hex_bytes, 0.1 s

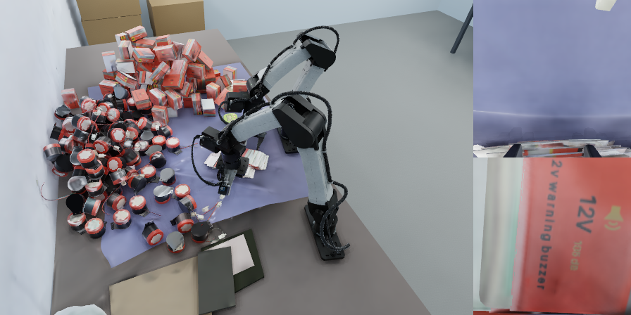R 41 867 979, -10 95 -28, -96 -2 28, 90. L -3 865 826, 8 95 30, -95 -1 30, 39. Camera 886, 0 69 73, 100 0 0

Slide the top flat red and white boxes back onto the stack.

8018077FD800800800089800800800800800800915
